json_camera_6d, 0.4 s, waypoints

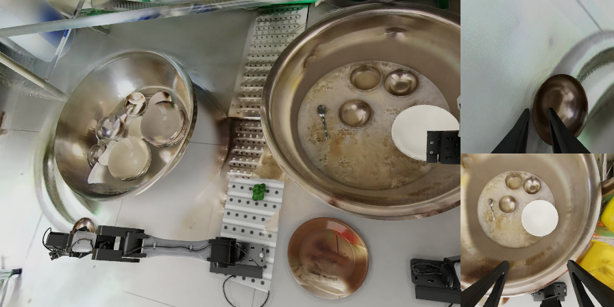R 499 -24 678, 31 -16 94, 95 1 -32, 92. L -579 350 1219, -33 23 92, -42 -90 8, 30. Camera 1059, -30 -32 -90
{"right": {"position": [0.499, -0.024, 0.678], "rotation": [-0.043, -0.987, -0.155, 0.949, 0.008, -0.317], "gripper": 0.092}, "left": {"position": [-0.579, 0.350, 1.219], "rotation": [-0.845, 0.363, -0.393, -0.424, -0.902, 0.079], "gripper": 0.030}}

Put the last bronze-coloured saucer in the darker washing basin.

{"right": {"position": [0.499, -0.024, 0.677], "rotation": [-0.043, -0.987, -0.155, 0.949, 0.009, -0.317], "gripper": 0.092}, "left": {"position": [-0.576, 0.356, 1.229], "rotation": [-0.846, 0.362, -0.391, -0.422, -0.903, 0.077], "gripper": 0.031}}
